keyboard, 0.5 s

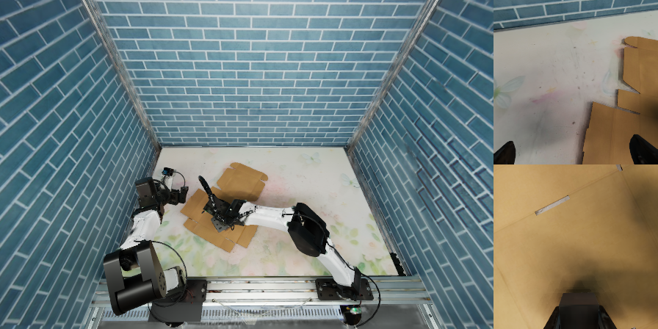R -101 855 388, -25 90 35, 80 0 60, 28. L -297 740 486, 17 55 82, 98 -1 -20, 92. Camera 888, 1 77 64, 100 -1 0

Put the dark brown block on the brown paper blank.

R> a15 f11 w8 x10
